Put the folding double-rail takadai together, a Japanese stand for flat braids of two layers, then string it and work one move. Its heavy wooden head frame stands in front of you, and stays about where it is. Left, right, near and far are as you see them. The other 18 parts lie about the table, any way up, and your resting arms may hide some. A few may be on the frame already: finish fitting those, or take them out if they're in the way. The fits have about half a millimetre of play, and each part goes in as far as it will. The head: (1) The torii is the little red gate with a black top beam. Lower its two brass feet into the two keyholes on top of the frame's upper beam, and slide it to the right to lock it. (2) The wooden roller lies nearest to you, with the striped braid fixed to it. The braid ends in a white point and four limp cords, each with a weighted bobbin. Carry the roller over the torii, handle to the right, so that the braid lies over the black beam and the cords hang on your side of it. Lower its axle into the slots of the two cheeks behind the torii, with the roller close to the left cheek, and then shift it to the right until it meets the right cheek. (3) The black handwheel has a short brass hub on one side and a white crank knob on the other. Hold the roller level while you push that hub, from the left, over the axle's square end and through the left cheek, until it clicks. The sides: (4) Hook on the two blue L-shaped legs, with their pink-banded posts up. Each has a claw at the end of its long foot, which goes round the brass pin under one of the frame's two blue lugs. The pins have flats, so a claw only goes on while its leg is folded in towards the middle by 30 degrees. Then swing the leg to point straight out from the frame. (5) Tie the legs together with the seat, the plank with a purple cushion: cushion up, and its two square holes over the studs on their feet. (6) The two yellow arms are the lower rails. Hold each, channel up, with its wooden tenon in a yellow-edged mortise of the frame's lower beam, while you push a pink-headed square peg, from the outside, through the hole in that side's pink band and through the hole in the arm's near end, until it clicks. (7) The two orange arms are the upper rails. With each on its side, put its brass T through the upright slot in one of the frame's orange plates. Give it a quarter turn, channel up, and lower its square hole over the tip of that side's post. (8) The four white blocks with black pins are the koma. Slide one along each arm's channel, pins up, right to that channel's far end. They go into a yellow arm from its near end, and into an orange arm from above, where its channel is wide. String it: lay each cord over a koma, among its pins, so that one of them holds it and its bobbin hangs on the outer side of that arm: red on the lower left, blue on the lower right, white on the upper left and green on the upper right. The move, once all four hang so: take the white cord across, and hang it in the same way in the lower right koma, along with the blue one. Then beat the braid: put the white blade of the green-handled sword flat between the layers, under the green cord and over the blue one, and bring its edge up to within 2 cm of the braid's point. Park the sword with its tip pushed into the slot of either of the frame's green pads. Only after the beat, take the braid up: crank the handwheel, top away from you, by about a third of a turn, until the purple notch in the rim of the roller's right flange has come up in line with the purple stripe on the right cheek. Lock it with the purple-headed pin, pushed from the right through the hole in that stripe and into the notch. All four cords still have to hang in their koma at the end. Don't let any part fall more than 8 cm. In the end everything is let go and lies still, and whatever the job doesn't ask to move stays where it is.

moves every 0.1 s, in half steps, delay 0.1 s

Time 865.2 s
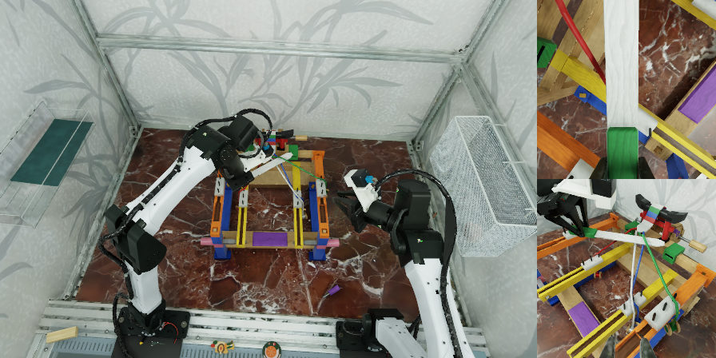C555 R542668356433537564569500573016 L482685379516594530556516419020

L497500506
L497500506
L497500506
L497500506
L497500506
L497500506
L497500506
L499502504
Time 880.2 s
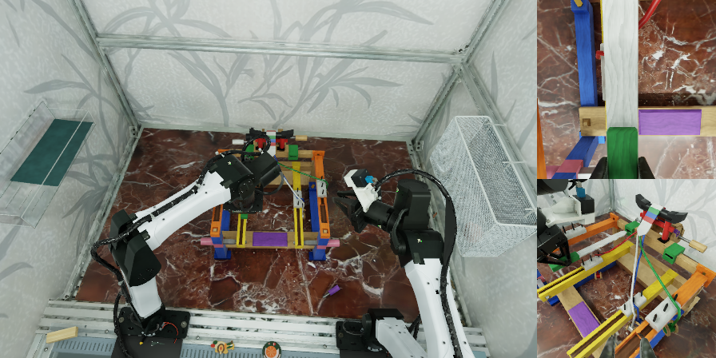C555 R542668356433537564569500573016 L484697364498595530600503498020

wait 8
L500500503
L501500507
L500500511
L499502513
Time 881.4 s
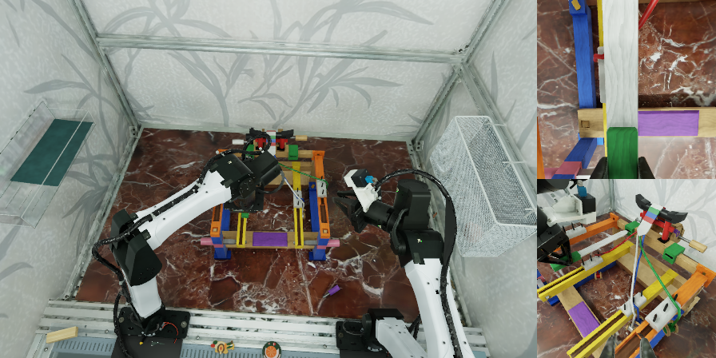C555 R542668356433537564569500573016 L485696365499595530600502498020

L496504513
L499504513
L497502514
L500500514
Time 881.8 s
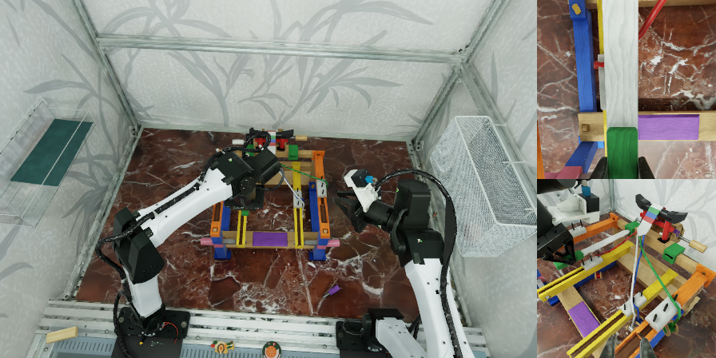C555 R542668356433537564569500573016 L485696367498595530600502498020

L499500510
L499500504
hold
hold
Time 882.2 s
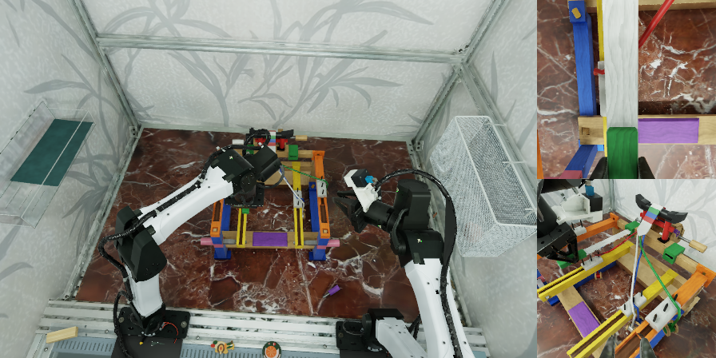C555 R542668356433537564569500573016 L484696368498595530600503498020

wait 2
L497498503
L497498506
L497498508
L497498511
L497498511
L499498513
